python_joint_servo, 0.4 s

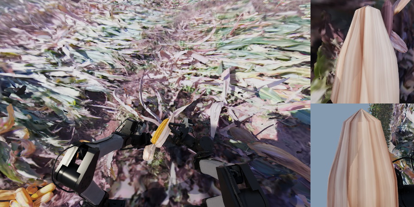R joints 12 82 24 77 -47 104, 307 -52 436, 47 85 22, 9 21 -97, 57. L joints -19 91 48 -10 33 -36, 321 43 257, 28 -68 -68, -4 -72 70, 59. Camera -113 -19 1023, 70 5 -71, 6 -100 -1
right.servo_j([0.215, 1.433, 0.419, 1.348, -0.828, 1.821])
right.gripper.move(0.057)
left.servo_j([-0.338, 1.581, 0.835, -0.176, 0.584, -0.621])
left.gripper.move(0.059)

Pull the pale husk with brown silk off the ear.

right.gripper.move(0.050)
left.servo_j([-0.418, 1.594, 0.623, 0.002, 0.238, -0.582])
left.gripper.move(0.053)
